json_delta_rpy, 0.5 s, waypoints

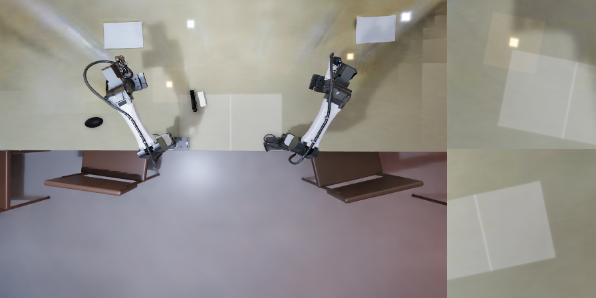R 272 -422 284, 39 -8 -92, -20 -98 0, 88. L 281 420 297, 44 9 -89, 20 -98 0, 92. Camera 6 0 1468, -3 1 -100, 0 -100 -1

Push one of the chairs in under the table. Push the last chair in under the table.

{"right": {"position": {"x": -39.6, "y": -156.6, "z": -19.4}, "rotation": {"roll": -0.9, "pitch": 0.5, "yaw": -16.3}, "grip": 0.87}, "left": {"position": {"x": -46.8, "y": 150.9, "z": -37.3}, "rotation": {"roll": -0.5, "pitch": 0.0, "yaw": 17.5}, "grip": 0.90}}
